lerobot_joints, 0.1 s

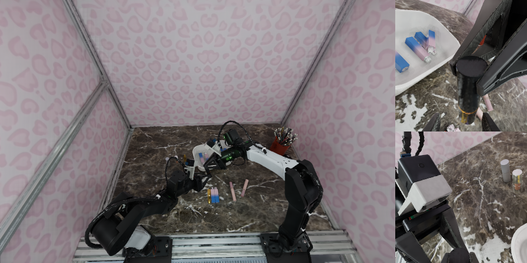R joints 29 107 81 -34 -55 -25, 310 26 177, -15 85 -50, 89 -10 -44, 19. L joints -37 83 22 44 19 -30, 277 35 131, 53 -79 -29, -57 -59 57, 42. Camera -90 77 893, 66 -1 -75, -2 -100 -1
{"right_j1.pos": 29.0, "right_j2.pos": 106.6, "right_j3.pos": 81.0, "right_j4.pos": -34.3, "right_j5.pos": -54.5, "right_j6.pos": -25.2, "right_grip.pos": 21, "left_j1.pos": -36.6, "left_j2.pos": 83.3, "left_j3.pos": 22.0, "left_j4.pos": 43.7, "left_j5.pos": 18.6, "left_j6.pos": -29.7, "left_grip.pos": 44}

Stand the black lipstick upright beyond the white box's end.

{"right_j1.pos": 29.0, "right_j2.pos": 106.6, "right_j3.pos": 81.0, "right_j4.pos": -34.3, "right_j5.pos": -54.5, "right_j6.pos": -25.2, "right_grip.pos": 15, "left_j1.pos": -38.1, "left_j2.pos": 86.5, "left_j3.pos": 24.8, "left_j4.pos": 46.8, "left_j5.pos": 16.4, "left_j6.pos": -30.3, "left_grip.pos": 45}
